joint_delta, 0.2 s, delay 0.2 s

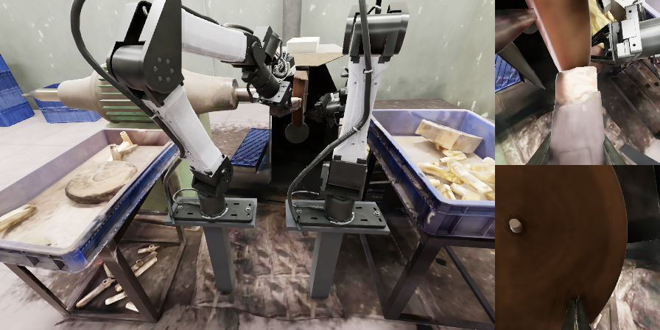R joints -17 102 48 7 -63 31, 398 -114 457, 56 76 -32, 4 -41 -91, 0. L joints -28 67 51 -31 7 6, 289 -24 524, 55 -43 -72, -60 -80 1, 40. Camera -417 -8 762, 83 13 -54, 11 -99 -6

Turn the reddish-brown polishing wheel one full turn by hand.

R576588549601513405500 L498499506514503502460
